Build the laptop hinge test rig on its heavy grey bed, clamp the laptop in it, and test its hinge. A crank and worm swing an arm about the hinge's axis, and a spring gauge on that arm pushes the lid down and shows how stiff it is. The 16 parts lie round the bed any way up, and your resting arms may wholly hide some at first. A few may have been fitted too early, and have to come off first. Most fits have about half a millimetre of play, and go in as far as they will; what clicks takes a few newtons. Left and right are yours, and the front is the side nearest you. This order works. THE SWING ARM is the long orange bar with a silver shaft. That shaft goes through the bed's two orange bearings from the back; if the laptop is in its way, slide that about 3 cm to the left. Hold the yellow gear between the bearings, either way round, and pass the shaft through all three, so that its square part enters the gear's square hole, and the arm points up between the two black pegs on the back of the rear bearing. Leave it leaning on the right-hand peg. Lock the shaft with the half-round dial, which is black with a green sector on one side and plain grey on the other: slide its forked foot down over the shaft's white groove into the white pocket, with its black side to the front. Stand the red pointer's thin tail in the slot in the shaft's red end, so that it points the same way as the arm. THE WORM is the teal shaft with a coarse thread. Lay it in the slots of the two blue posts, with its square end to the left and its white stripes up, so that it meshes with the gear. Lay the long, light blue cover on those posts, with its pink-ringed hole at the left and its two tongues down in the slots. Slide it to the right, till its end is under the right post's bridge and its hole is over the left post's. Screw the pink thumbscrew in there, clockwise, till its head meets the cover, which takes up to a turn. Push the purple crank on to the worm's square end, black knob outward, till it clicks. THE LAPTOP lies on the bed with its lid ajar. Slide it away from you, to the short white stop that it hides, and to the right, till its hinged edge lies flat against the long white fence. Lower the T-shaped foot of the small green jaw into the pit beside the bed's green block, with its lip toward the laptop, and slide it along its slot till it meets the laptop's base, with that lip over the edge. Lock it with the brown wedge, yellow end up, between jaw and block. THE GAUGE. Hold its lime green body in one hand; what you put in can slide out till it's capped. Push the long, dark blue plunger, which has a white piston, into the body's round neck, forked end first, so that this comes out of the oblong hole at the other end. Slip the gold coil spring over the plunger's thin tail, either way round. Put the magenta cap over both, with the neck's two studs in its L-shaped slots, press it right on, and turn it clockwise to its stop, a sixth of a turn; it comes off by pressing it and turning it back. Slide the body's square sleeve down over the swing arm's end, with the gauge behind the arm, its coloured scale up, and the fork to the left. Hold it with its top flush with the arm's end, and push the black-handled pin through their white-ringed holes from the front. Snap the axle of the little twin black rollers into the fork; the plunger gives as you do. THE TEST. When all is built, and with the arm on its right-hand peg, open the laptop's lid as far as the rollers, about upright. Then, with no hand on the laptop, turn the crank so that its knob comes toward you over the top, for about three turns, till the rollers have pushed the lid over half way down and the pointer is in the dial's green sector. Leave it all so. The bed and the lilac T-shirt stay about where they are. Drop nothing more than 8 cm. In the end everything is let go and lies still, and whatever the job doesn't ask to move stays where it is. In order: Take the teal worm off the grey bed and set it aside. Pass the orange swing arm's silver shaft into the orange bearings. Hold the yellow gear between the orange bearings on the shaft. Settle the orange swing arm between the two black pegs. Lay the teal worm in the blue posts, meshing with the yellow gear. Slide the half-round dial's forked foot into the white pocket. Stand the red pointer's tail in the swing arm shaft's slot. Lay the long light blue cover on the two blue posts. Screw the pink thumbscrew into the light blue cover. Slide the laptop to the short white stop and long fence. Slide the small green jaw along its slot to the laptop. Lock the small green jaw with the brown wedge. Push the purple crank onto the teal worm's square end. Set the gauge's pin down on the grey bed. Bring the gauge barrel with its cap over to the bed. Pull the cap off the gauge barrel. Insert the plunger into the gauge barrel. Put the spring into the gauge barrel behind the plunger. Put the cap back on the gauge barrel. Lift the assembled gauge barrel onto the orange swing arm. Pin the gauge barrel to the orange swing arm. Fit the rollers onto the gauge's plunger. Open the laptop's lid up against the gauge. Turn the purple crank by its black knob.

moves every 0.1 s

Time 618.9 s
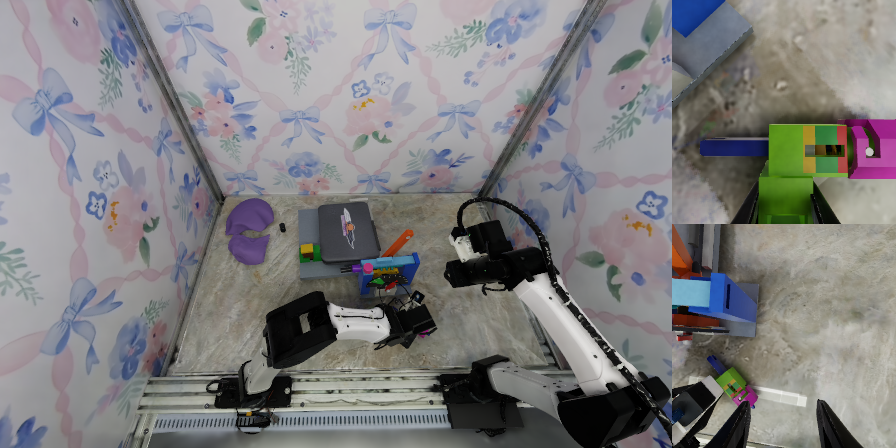C553 R584674344490590542598502520048 L554719324531587539578500438030

L496507499
L500500500500500500490
hold
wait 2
L500500500500500500514
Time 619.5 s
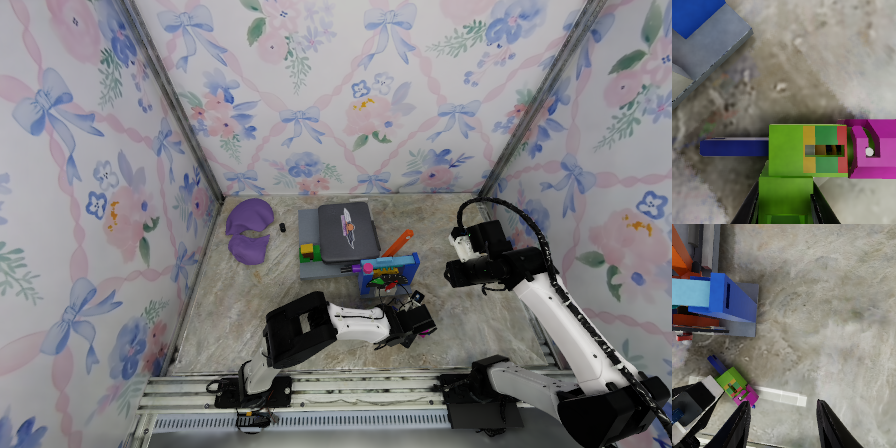C553 R584674344490590542598502520048 L555719324532586539578500438031

L500500500500500500514
L500500500500500500511
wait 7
L497497499
L496493498
L495489496
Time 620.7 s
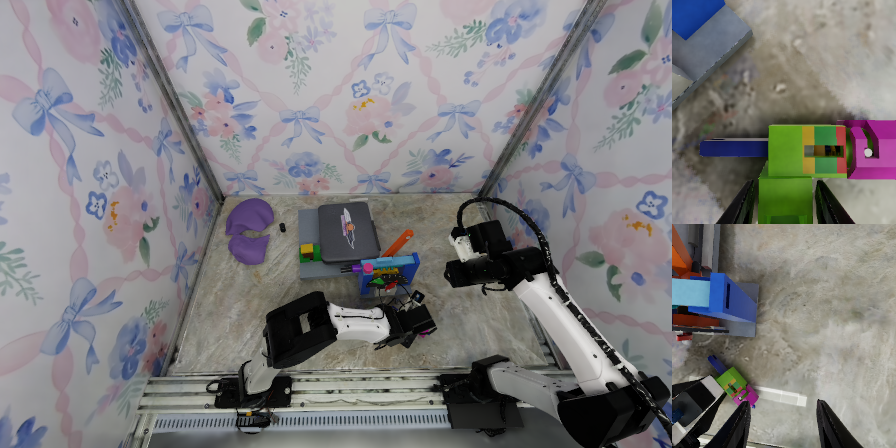C553 R584674344490590542598502520048 L555719324532586539578500438043

L494484496
L494479495
L495474495
L494470494501498499500
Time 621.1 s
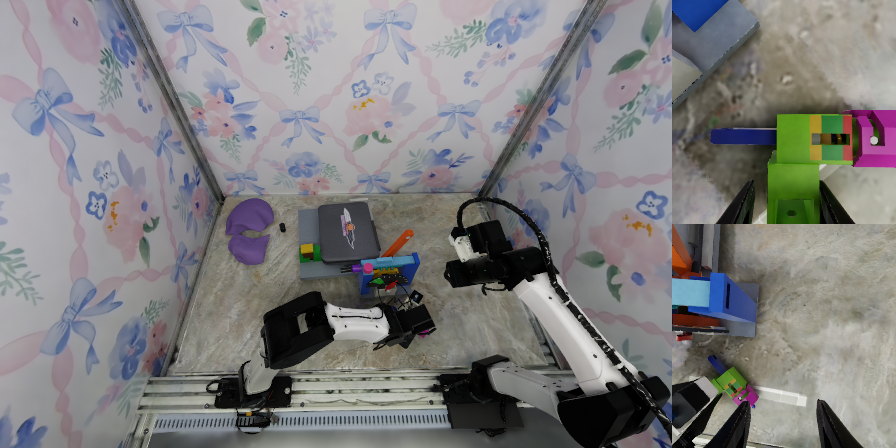C553 R584674344490590542598502520048 L552717323529587539579501439043

L492470494502497499500
L487472495503493499500
L484472497504490499500
L471475500508481499500
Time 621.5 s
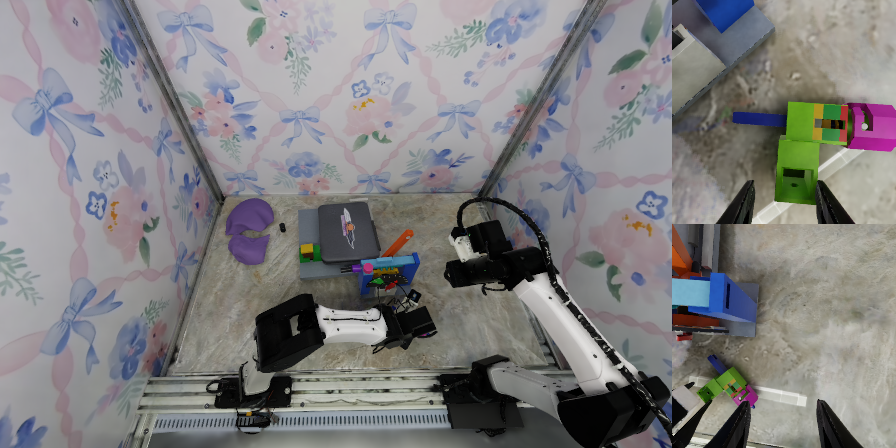C553 R584674344490590542598502520048 L550712322526586543583502444043

L458480502512474500500
R492508495496507502505 L445488502516469499494
R484516490492514505505 L439492504520467498494
R472531481487526507500 L442492506521470495500
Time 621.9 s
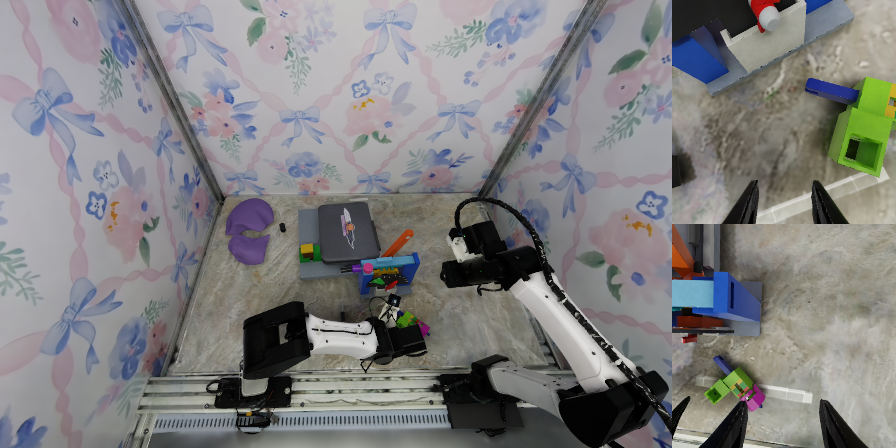C553 R581676343490592539599505514053 L534712320511580559594511468037

R465543474484536508500 L450490508522474493500
R459551469484544505500 L458488508521478491500
R457553469486549502500 L463487507521481490500
R458552471492549498500 L466488506521485489500
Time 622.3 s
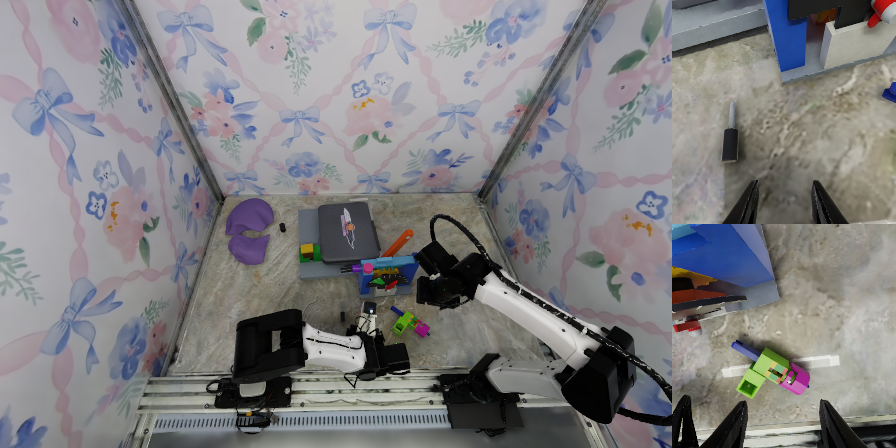C553 R566692331499598522598505482053 L521714321500567574599510490037

R460550474497548496500 L468489506520487489500
R467541479502542495500 L472489505518490490500
R473535484505537494500 L478488505516492491500
R483524490507529495500 L484488503513495492500
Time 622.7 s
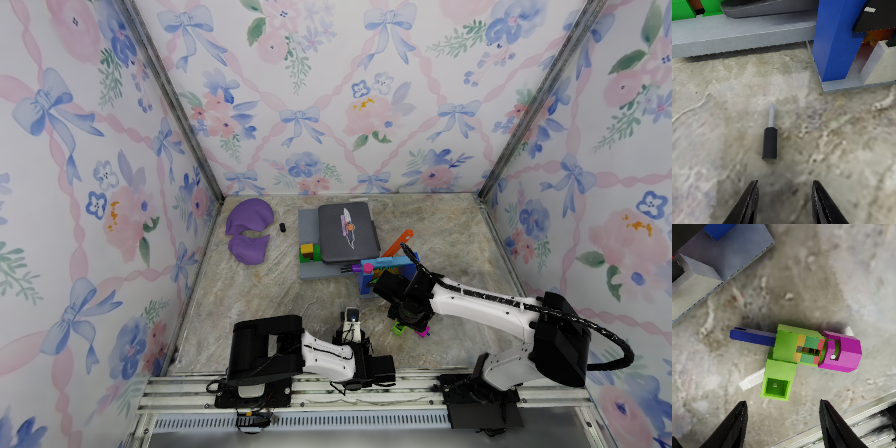C553 R553706323512598517587498451053 L512714321497556583600505500037

R490517494506522495500 L487489503511497494500
R497506499506514497500 L492489503508498496500
R501501502505509498500 L496489502506499498500
R503498503504505498500 L498489502504499499500
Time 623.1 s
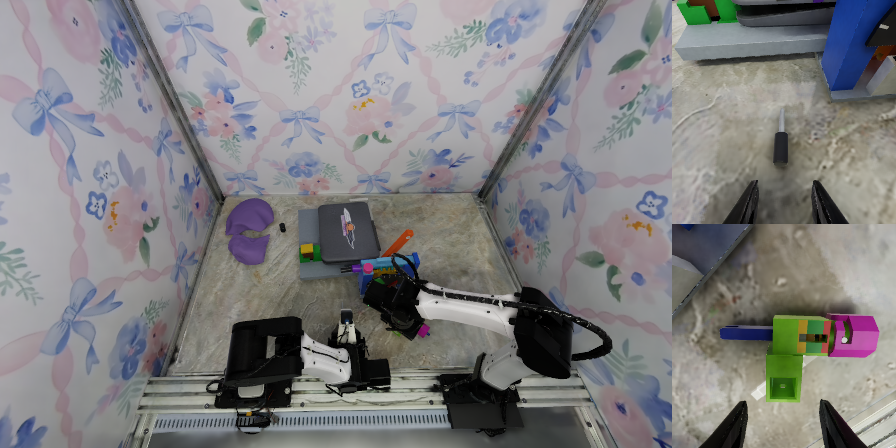C553 R550710321515597517579498439053 L510714321497552586600501503037

R503498503503503498500 L498490501504500500500
R504498502503501497500 L498491501503500500500
R504498502503501497500 L498491501503500501500
R504498501502500497500 L498492500
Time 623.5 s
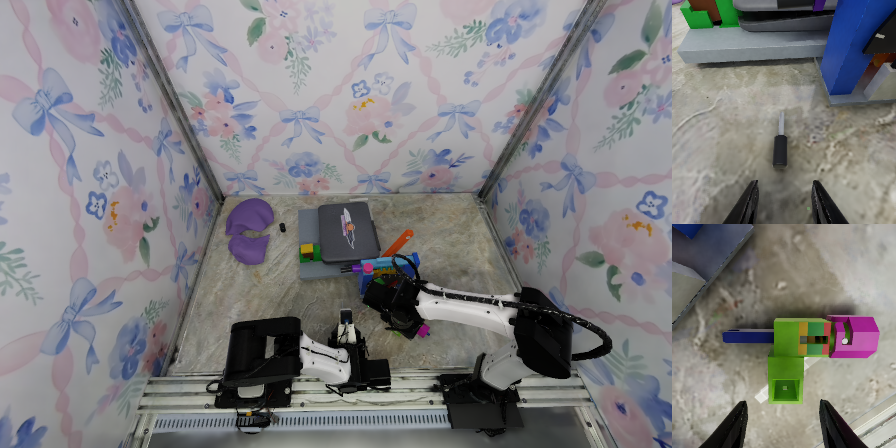C553 R551710322516597519578500437053 L510713321497550587600500503037

R503498500 L497494500
R503499500 L498497500
R503500499
R503501498
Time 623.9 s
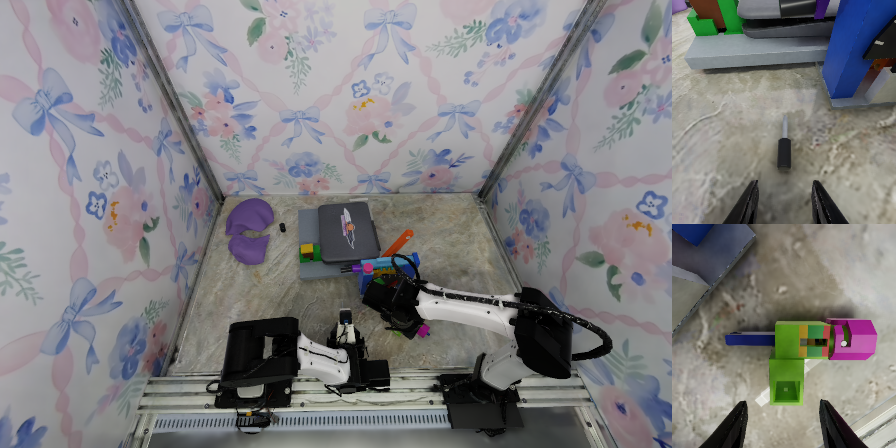C553 R551709322517596521578500437053 L509711321497549587600501503037

R502501498
R502501498
hold
hold
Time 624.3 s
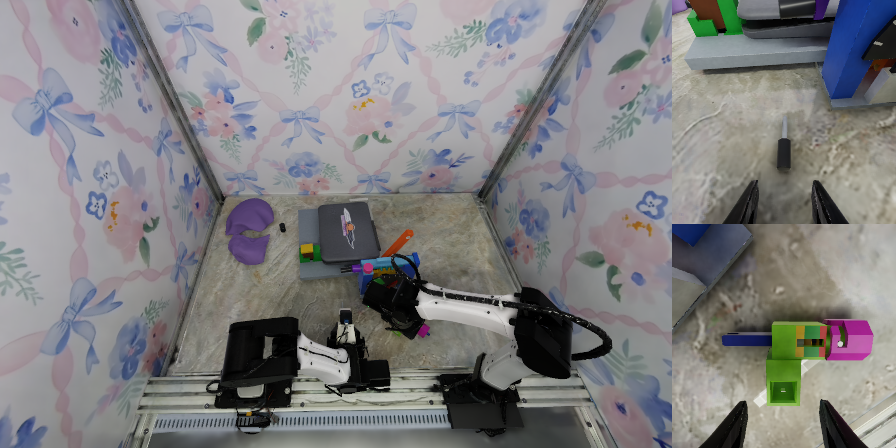C553 R551709322518596520578499437053 L509711321497549587600501503037

hold
R501506501
R503512502500501500500
R504520503
R504524504
R502522506
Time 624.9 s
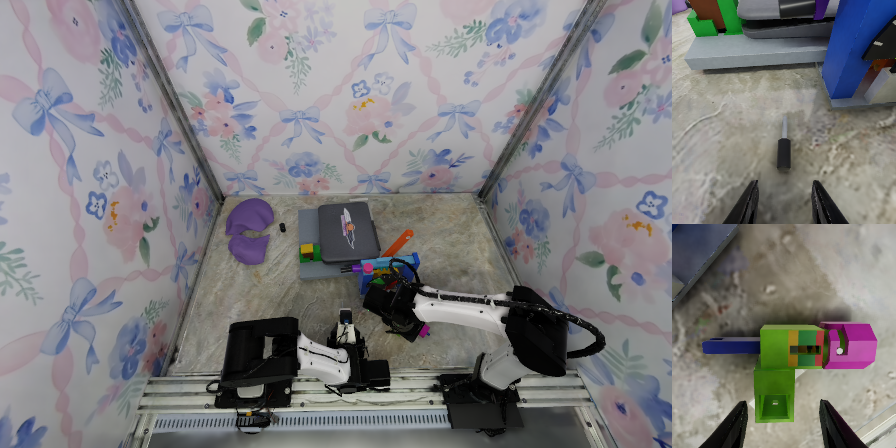C553 R553714321520596519578496437053 L509711321497549587600501503037

R499516507
R499513507501501503500
R499512506
R501513505
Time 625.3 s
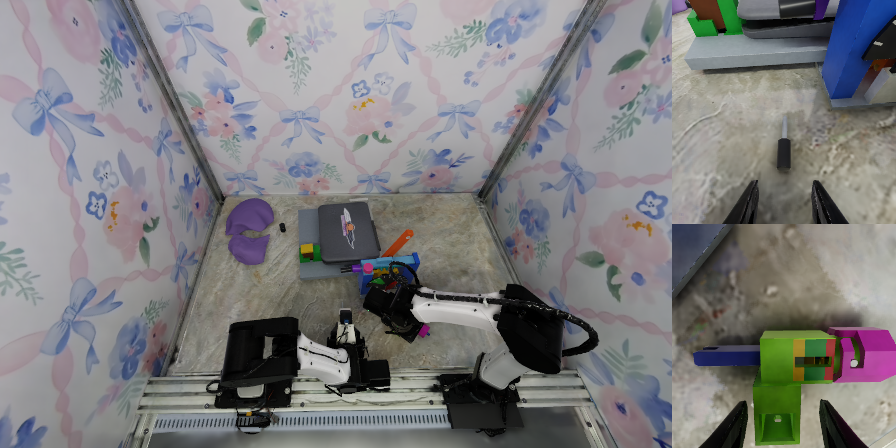C553 R553718322519596519577497437053 L509711321497549587600501503037

R501513505
R501510504
R501510505
R501510504
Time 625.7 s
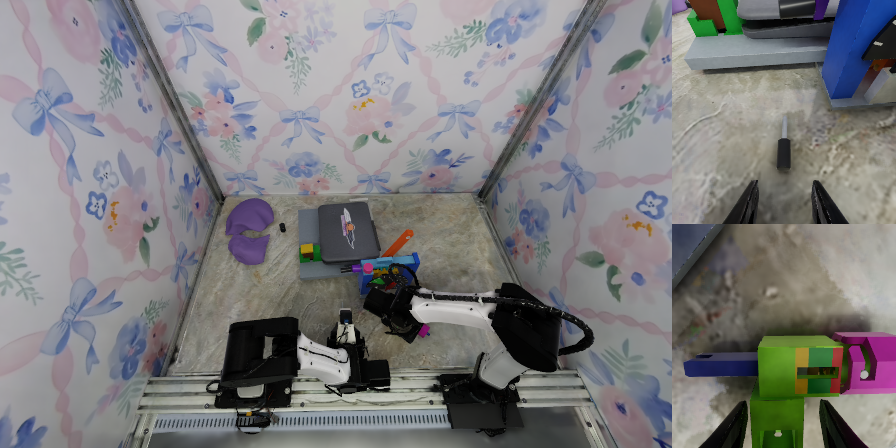C553 R553720323519596519577497437053 L509711321497549587600501503037

R501509504
R501506503
R500504503
R501504502
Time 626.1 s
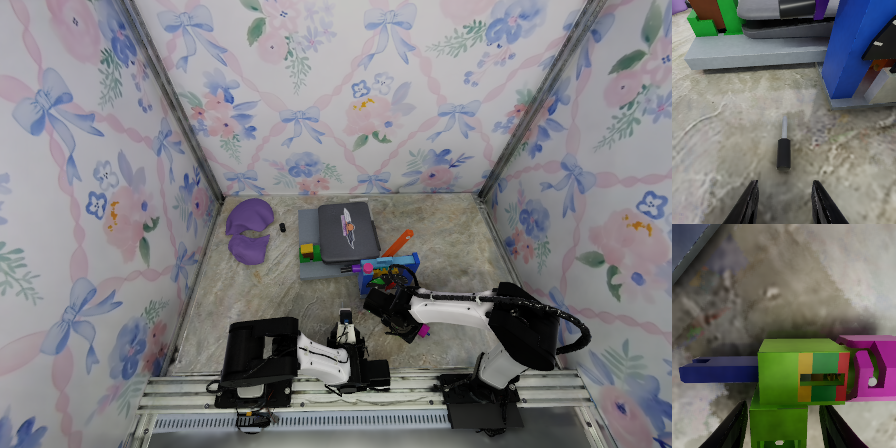C553 R553721323519596520577498437053 L509711321497549587600501503037

R501504502
R501503502
R501502502
hold
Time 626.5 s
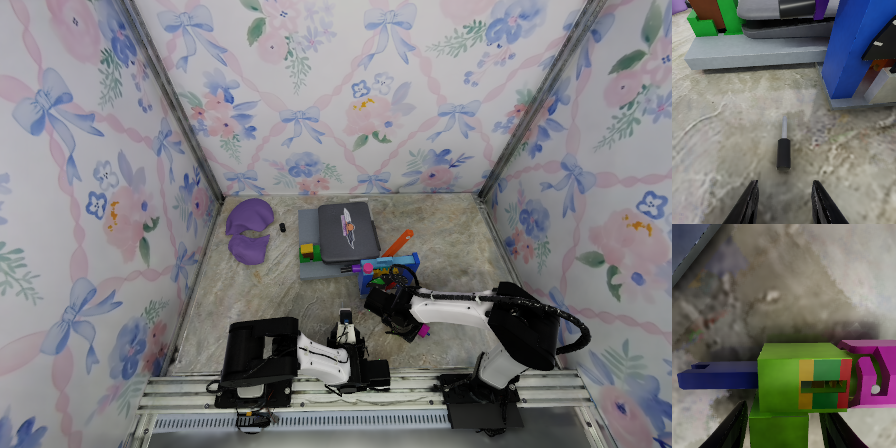C553 R554722324518596520577498436053 L509711321497549587600501503037

hold
hold
hold
hold
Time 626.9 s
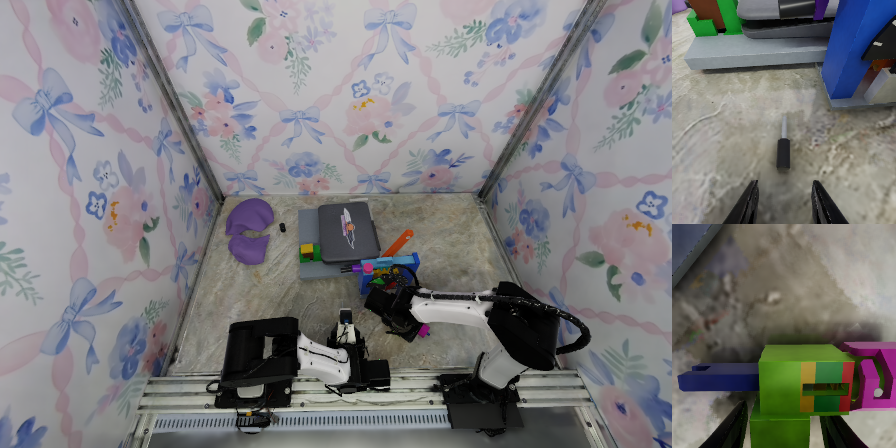C553 R554722324518596520577498437053 L509711321497549587600501503037

R500500499500500500464
R500500499500500500464
R500500499500500500481
R500500499500500500488
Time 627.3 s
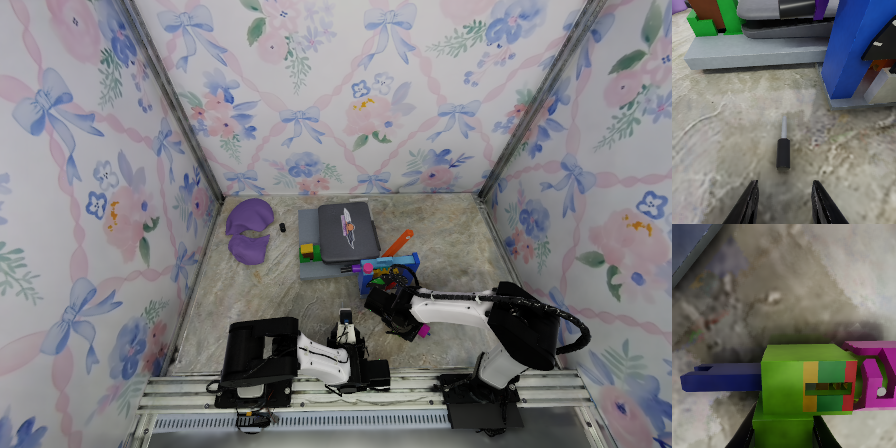C553 R553722324518596520577499437030 L509711321497549587600501503037

R500500499500500500488
R500500499500500500488
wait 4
L499505504
L499509509
L498515513
L496519515
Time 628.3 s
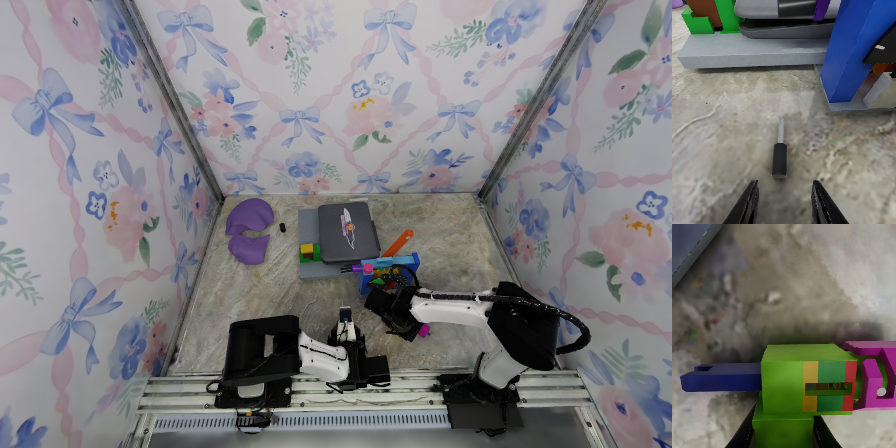C553 R553722324518596520577499437030 L510713324497548587600499504037

L497520513
L500515509
L501512507499502500500
L500511506
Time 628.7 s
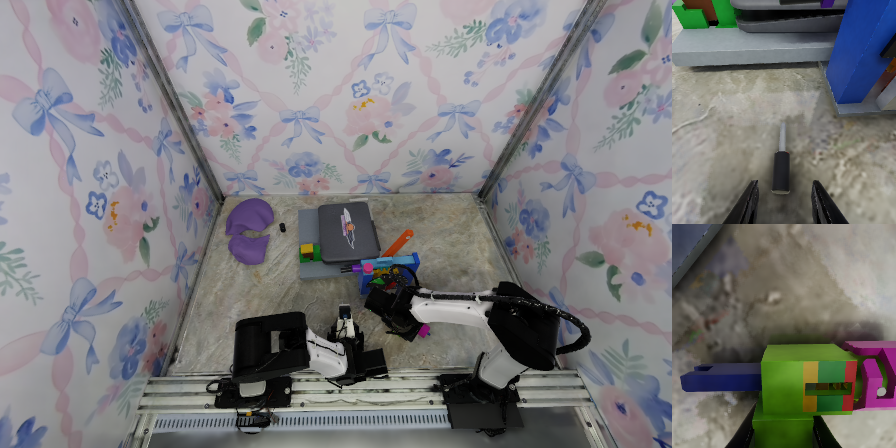C553 R553722324518596520577499437030 L509716327497548588600498504037

L498512506
L498513506498501502500
L498511505498502502500
L498511505498502502500
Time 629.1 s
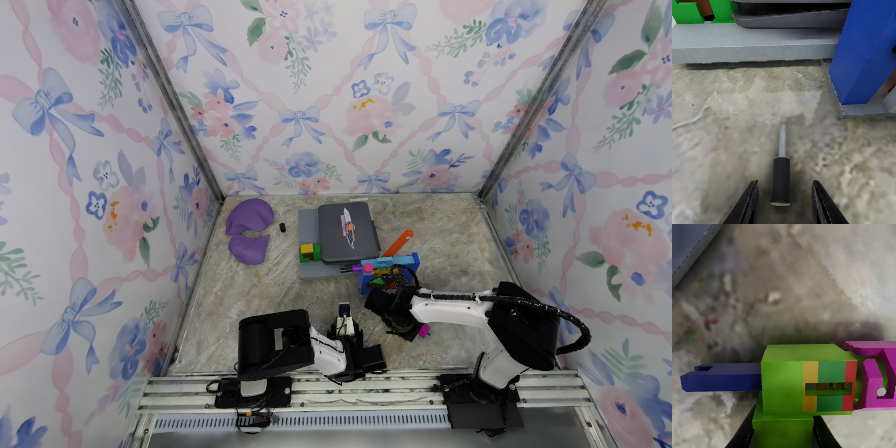C553 R553722324518596520577499437030 L509718329497548587600498504037

L497511504498502502500
L497510503
L497508501
L497506500
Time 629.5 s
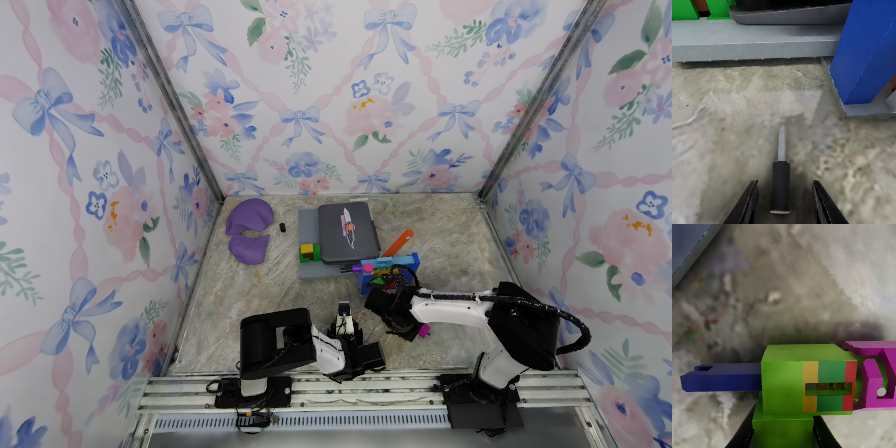C553 R553722324518596520577499437030 L509720330498549587600498503037

L497506500
L496506500
L496506500
L496505500
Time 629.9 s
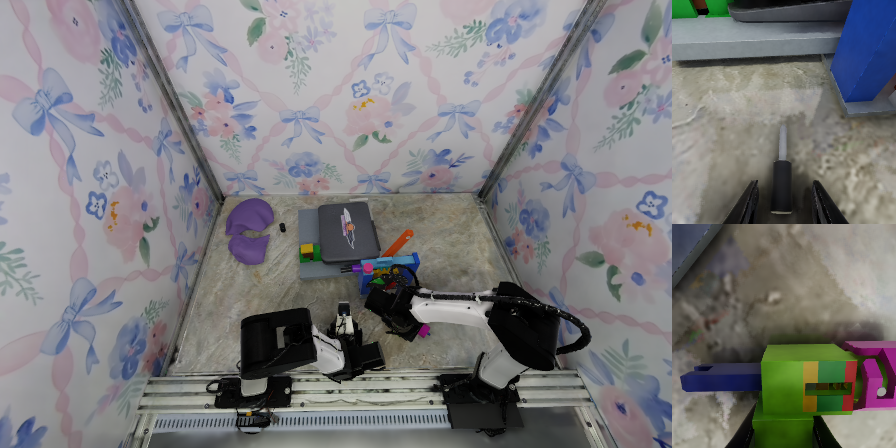C553 R553722324518596520577499437030 L509721330498550587600499503037

L498503500
hold
hold
hold
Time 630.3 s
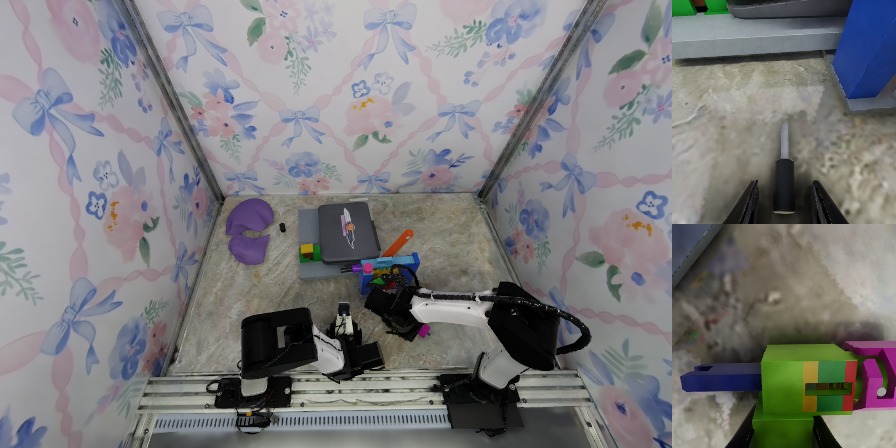C553 R553722324518596520577499437030 L509721330498550587600500502037

L500500500501499500462
L499500500501499500462
L500499500501499500484
L500499500500500500487
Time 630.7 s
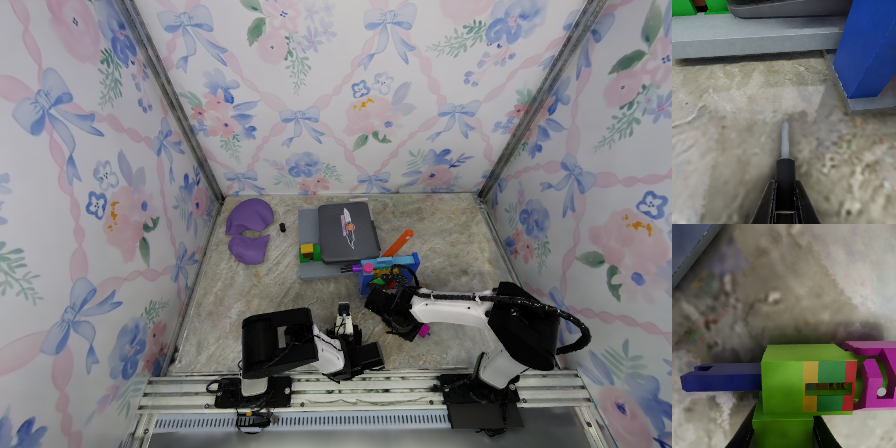C553 R553722324518596520577499437030 L509721330498550587600500502013

L500499500500500500487
L500499500500500500487
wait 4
R501494499
R502488499499500499490
R503482499
R500475501
R495466505501499503490
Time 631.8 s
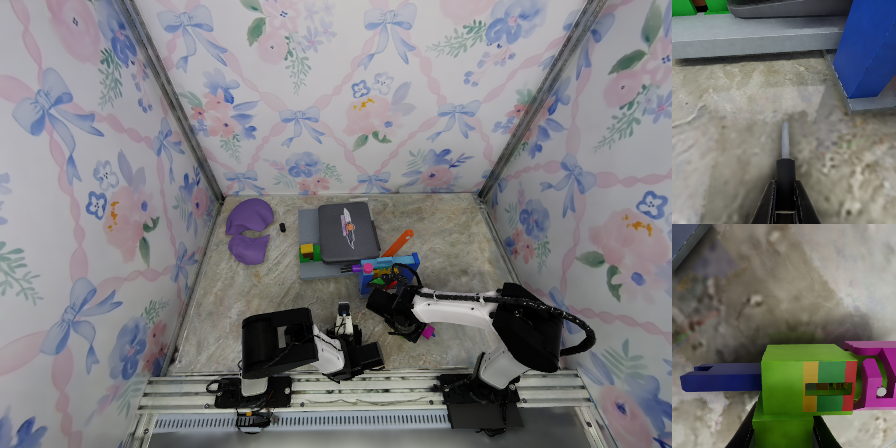C553 R556719322521596518577495437030 L509721330498550587600500502013

R492461508502499505490
R494459509502499506490
R496459509502498506490
R497459509501497507490 L500492500
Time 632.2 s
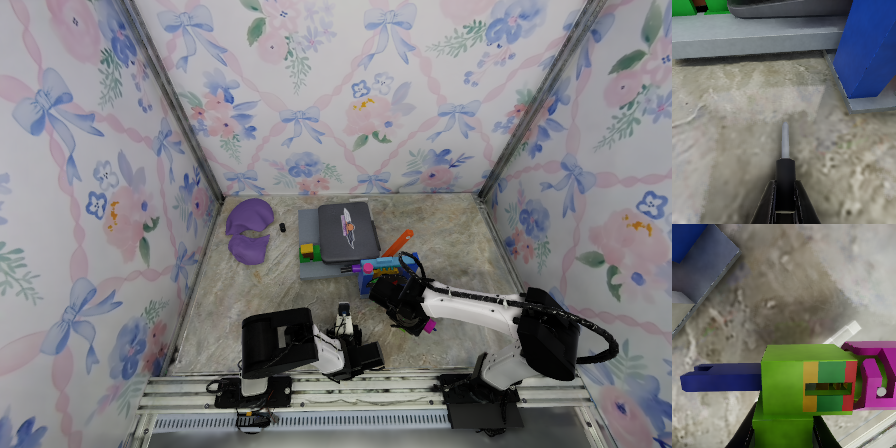C553 R555709324517597519577499436030 L508721330498550587600501502013

R496458510502497507490 L498486499500500501490
R496458511502496507490 L500472500
R496458510502496507490 L503461501
R497445512503495509490 L509444503501499499490
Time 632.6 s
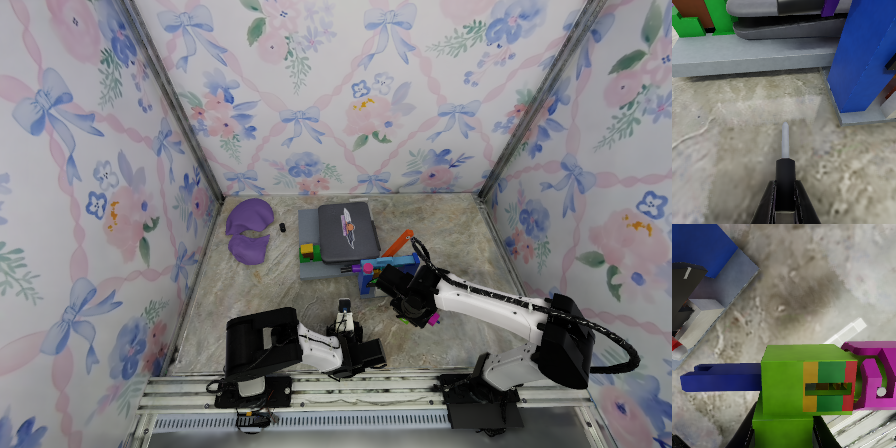C553 R555699327511597520577504436030 L509713330498550587600500502013

R498432514504494511490 L511435503501498499490
R497419519506492514490 L514427505501498499490
R497414520508491514490 L514426505502498499490
R498416524509487514490 L519428507502498497490
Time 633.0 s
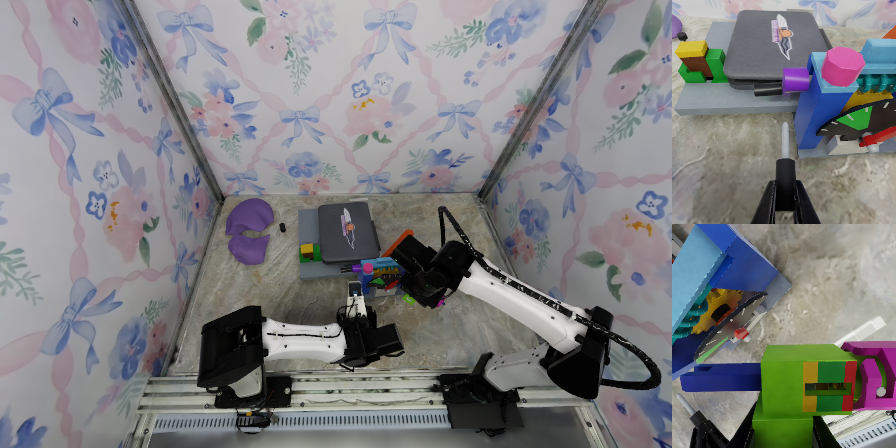C553 R555676333498597525577518439030 L518689332500549587600493504013

R497418528510485514490 L524430508503497496490
R500427539513478513490 L536440512504496493490
R499435549515472512490 L548453516505495491490
R499460562517462508490 L559479520506494490490
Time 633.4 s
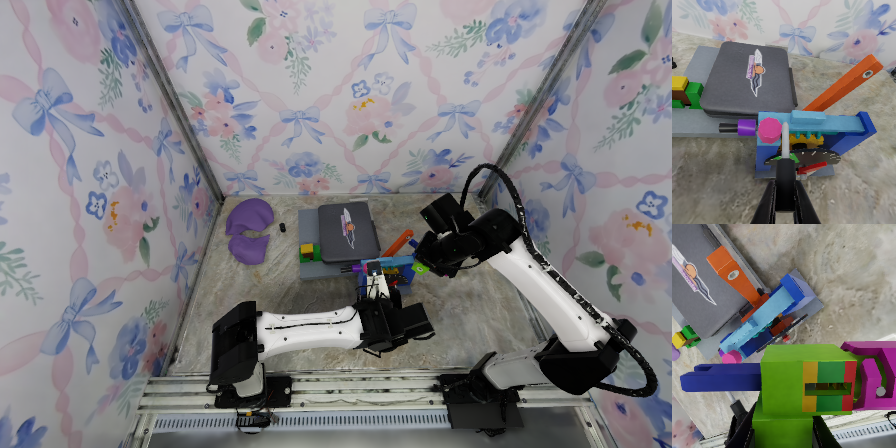C553 R558655345482593533581532452030 L533669336504546589598481506013

R497476573520455505490 L565495522507493488490
R496491575516452504490 L565500522507493487490
R494495577513452504490 L565497522507494484490
R490495570509458505490 L550492520507495485490
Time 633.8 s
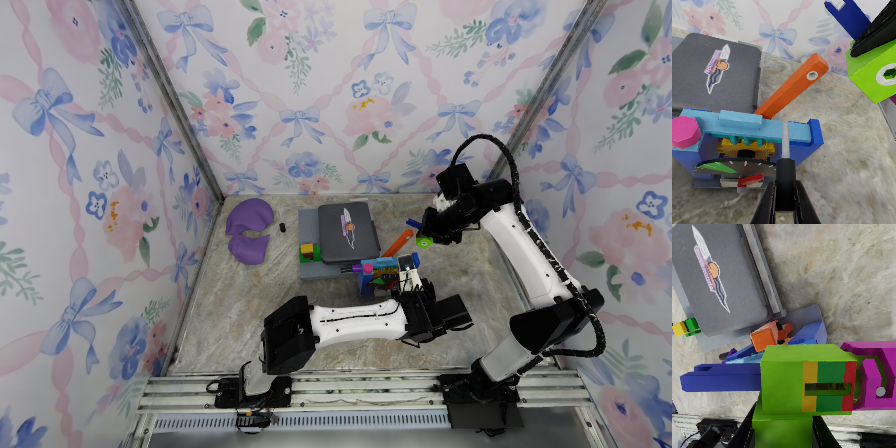C553 R562658367471592526592534482030 L554671342505543590595471509013

R488491544509469505490 L528490515506496489490
R487487519508479505490 L511491510505496493490
R489482503508486505490 L504492507504497496490
R489478504509491505490 L503494505504497496490
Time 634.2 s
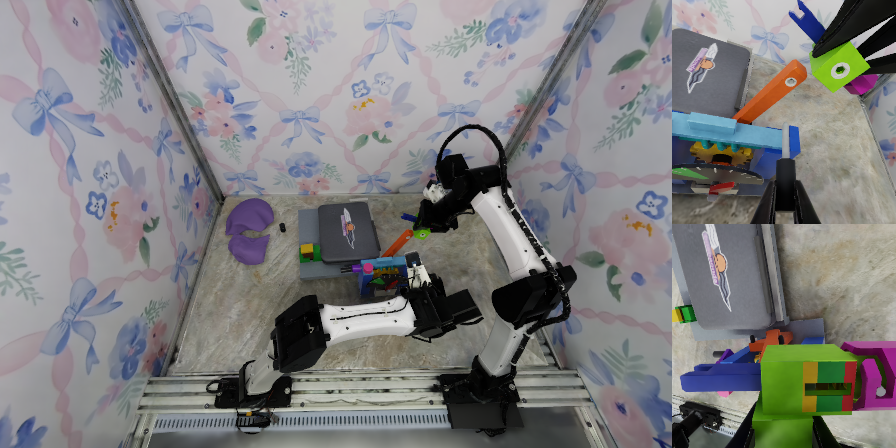C553 R562661373467593519594534497030 L558669344505541591593466510013

R490479507510493505490 L503496504504498497490
R490481509510495505490 L503497504504498498490
R491483508509496505490 L502498504503498498490
R493487507507497504490 L502500503
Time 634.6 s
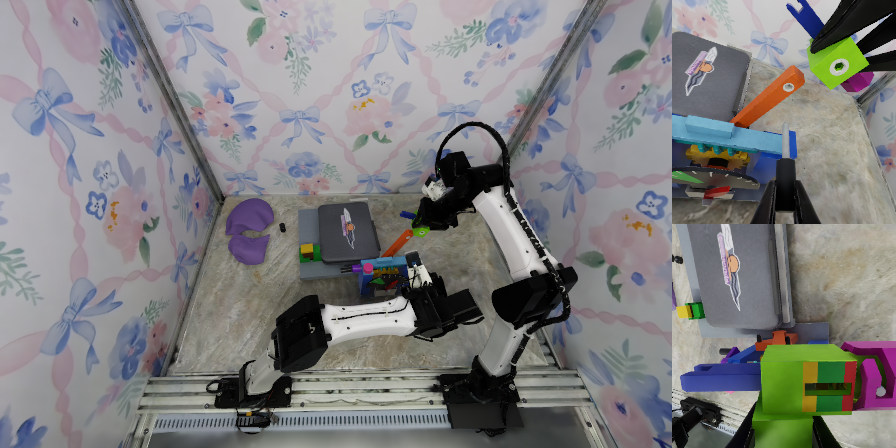C553 R561658373463591521593537503030 L558669345505538592593464510013

R495489506506498503490
R497492504504499502490
R499496502 L500498500
R500497500
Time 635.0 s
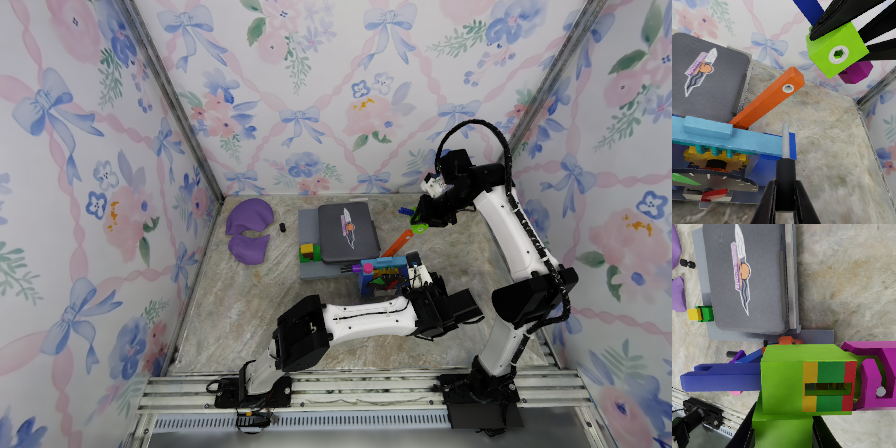C553 R560656375461589524592539506030 L559669346504537593592463511013

R500498499
R501498499
R501499499
hold
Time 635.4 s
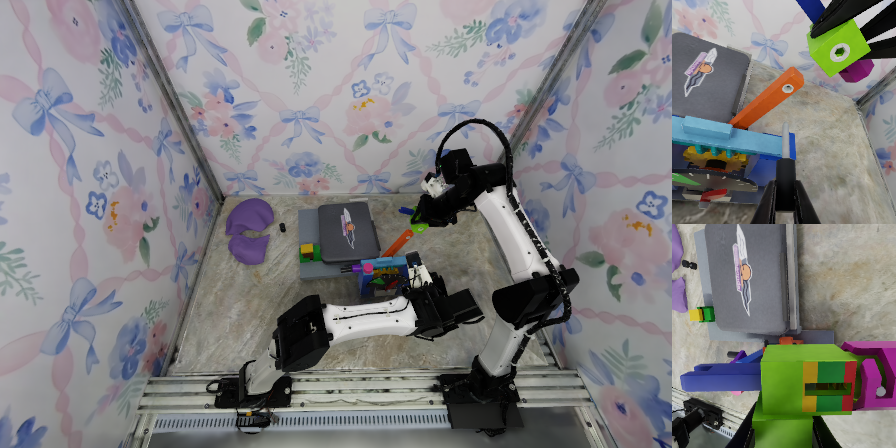C553 R560656375461589524592539506030 L559669346504537593592463511013

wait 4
R500503501
R500505503
R500508505499499499490
R501511508498498499490
R500515509498497498490
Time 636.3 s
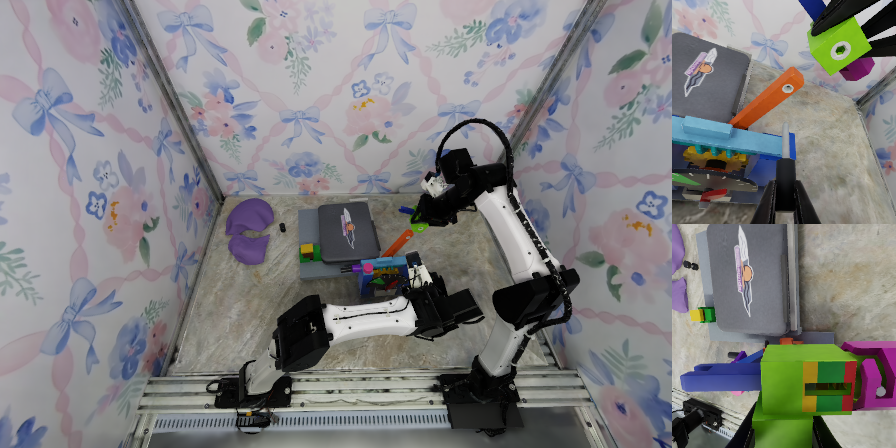C553 R560655375461588525592539507030 L559669346504537593592463511013

R500517510498497499490
R499519511497498499490
R498521510497498499490
R496523508496498499490
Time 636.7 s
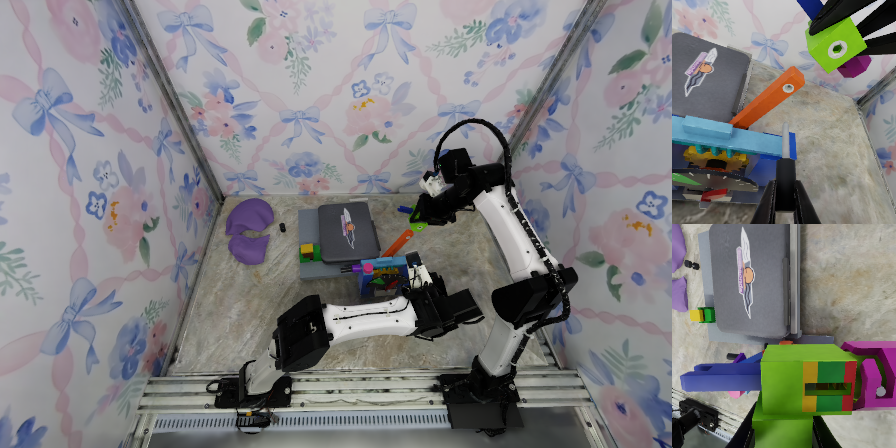C553 R559656376460588525592539510030 L559669346504537593592463511013

R497522506496499499490
R497521505495499499490
R497519504496499499490
R497518504496499499490
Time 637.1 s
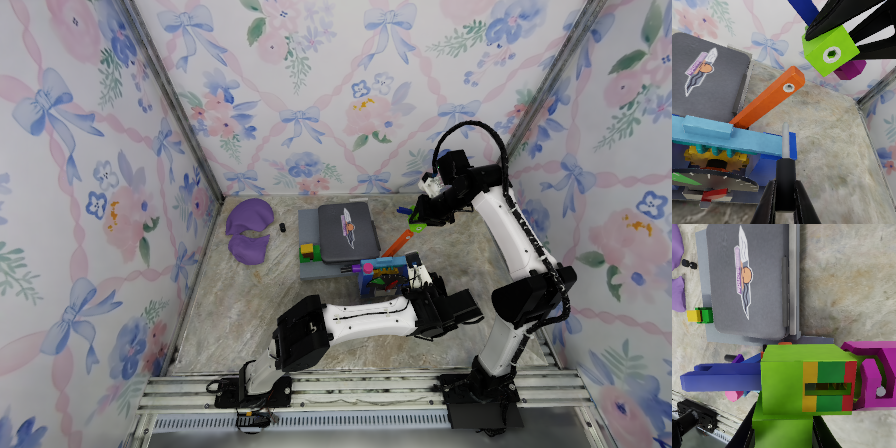C553 R559658377460588525592538510030 L559669346504537593592463511013

R497518504496499499490
R497516503496499499490
R498515503496499499490
R498515503496499499490
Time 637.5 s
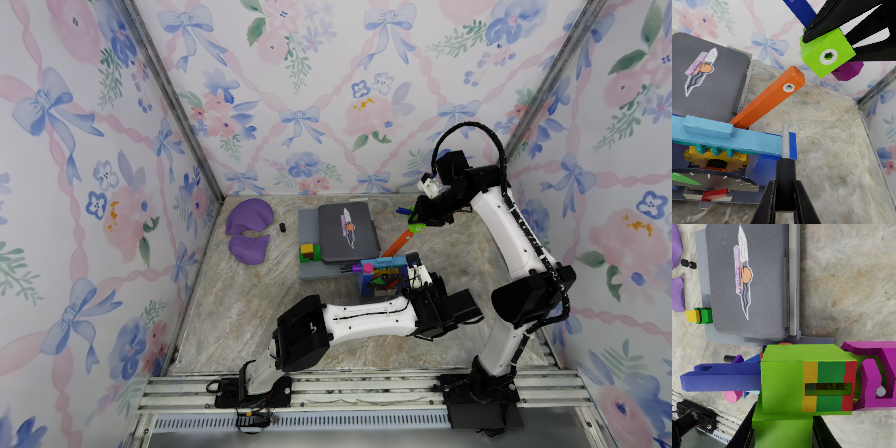C553 R559659377460588525592538510030 L559669346504537593592463511013

R498514502496499499490
R499511502497500499490
R499506500
hold
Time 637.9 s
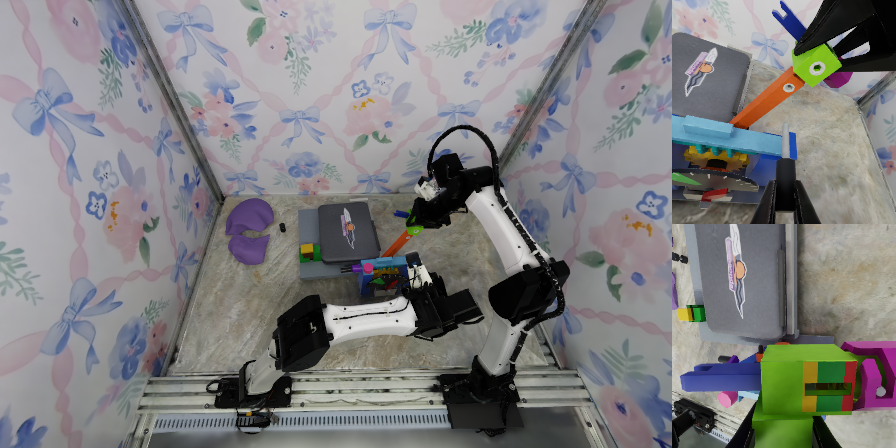C553 R558663378461590521592538509030 L559669346504537593592463511013

hold
R501497500
R501497500
R501498500
R501498500
R501497500
R501498500
R501498500
R501498500
R501498500
R501498500
R501498500
R501498500
R501498500
R501498500
hold
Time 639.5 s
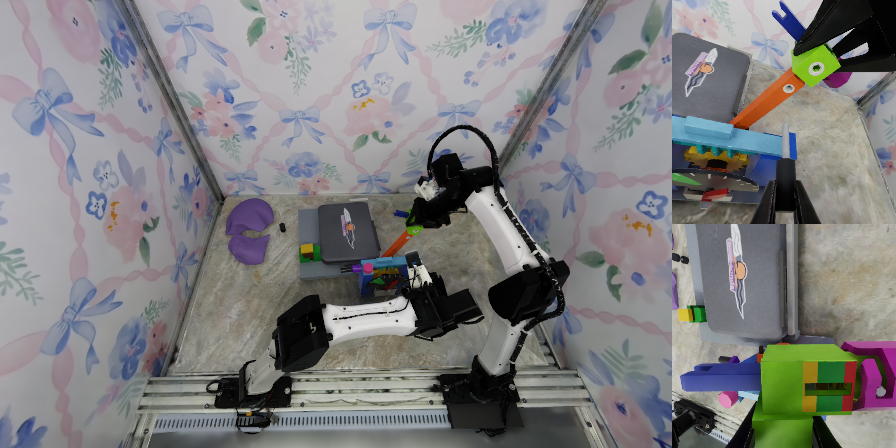C553 R558662378461590522592538509030 L558669346504537593592463511013

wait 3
R500501498
R500502498
R499503498
R498505498
R497508498
R497509498
